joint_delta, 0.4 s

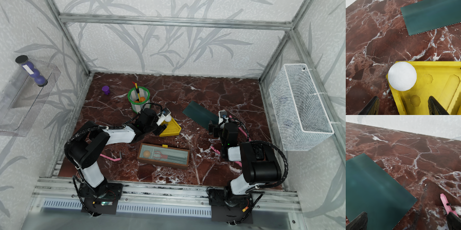R joints 6 91 19 48 2 -7, 376 -271 67, 90 6 -42, 12 -99 12, 91. L joints -35 101 46 17 0 15, 364 40 60, 63 -46 -63, -70 -68 -20, 59. Camera -139 -43 972, 51 3 -86, 6 -100 0

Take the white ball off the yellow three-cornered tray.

L497565537537493498499
